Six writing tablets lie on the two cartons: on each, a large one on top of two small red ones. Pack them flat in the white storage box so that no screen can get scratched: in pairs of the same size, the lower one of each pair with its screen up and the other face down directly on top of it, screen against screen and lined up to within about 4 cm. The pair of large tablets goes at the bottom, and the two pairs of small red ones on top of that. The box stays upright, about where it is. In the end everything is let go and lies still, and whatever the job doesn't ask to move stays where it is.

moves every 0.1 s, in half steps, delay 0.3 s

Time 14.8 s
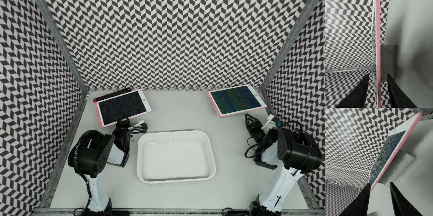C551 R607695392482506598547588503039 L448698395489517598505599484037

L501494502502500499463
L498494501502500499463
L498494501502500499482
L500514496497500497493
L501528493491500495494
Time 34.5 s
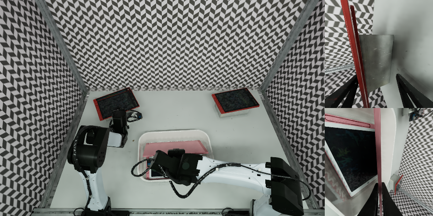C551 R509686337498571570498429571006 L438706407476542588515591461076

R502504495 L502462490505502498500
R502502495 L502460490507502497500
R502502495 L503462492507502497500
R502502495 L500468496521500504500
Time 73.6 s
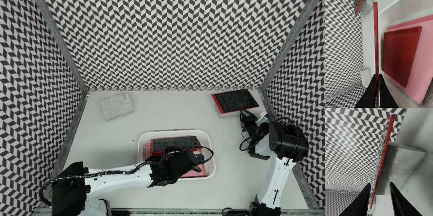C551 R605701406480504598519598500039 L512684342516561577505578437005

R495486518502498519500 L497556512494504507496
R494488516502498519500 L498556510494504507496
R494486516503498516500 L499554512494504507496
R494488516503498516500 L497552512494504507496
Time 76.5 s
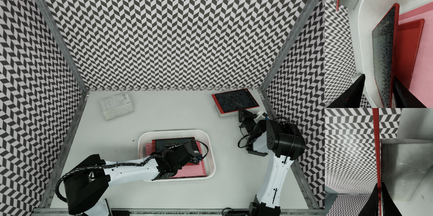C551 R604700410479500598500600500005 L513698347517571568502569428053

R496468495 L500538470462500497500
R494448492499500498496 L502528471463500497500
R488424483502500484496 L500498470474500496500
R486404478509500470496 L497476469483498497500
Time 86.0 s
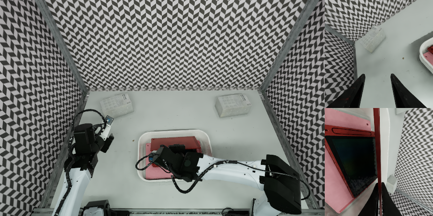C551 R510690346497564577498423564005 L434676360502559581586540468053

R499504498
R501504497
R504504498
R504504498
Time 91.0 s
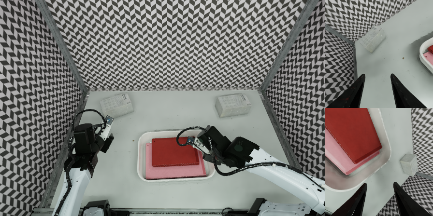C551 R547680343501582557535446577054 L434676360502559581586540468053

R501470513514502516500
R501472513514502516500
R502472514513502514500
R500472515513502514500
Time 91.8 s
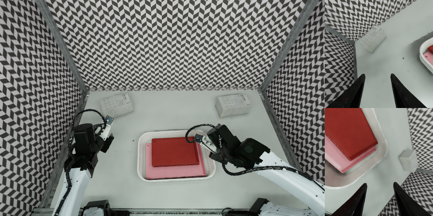C551 R554679343501581558541447574054 L434676360502559581586540468053

R485472515512500512500
R485472515512500512500
R486474513511500510500
R489478509509500509500
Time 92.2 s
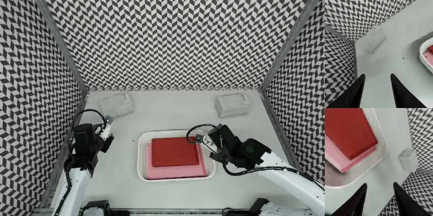C551 R554679343500581558541447574054 L434676360502559581586540468053

R492484508507500506500
R495490504
R497494503
R498496501
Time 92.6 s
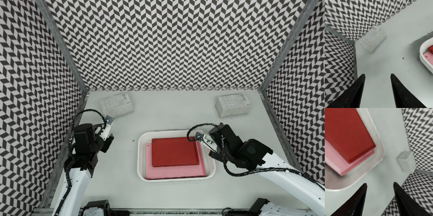C551 R553677345497579561543446572054 L434676360502559581586540468053

hold
hold
hold
hold
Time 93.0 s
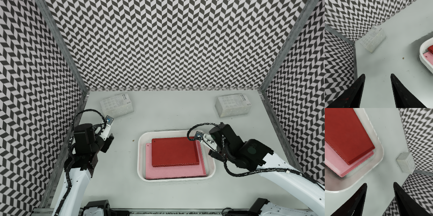C551 R552676345496578562544445571054 L434676360502559581586540468053

hold
hold
hold
hold
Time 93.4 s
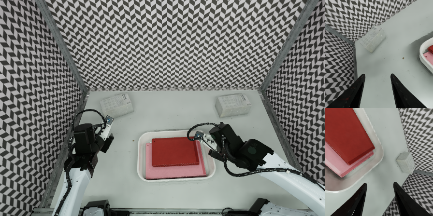C551 R552676345496578563544445571054 L434676360502559581586540468053

hold
hold
hold
hold
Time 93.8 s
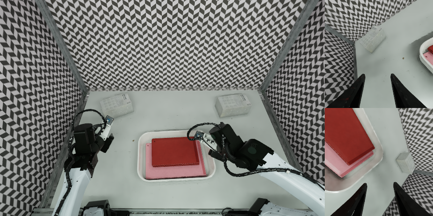C551 R552676345496578563544445571054 L434676360502559581586540468053

done
